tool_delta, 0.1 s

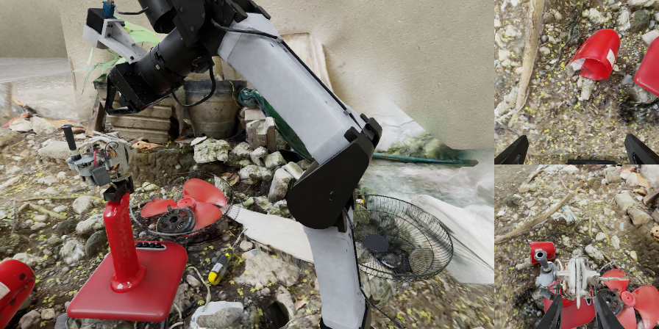R -221 120 427, -81 54 24, 27 -1 96, 33. L -523 261 154, -21 90 38, 88 1 47, 95. Camera 571, 0 49 87, 100 0 0

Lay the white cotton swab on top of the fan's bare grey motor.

R506500466502505501501 L500500500
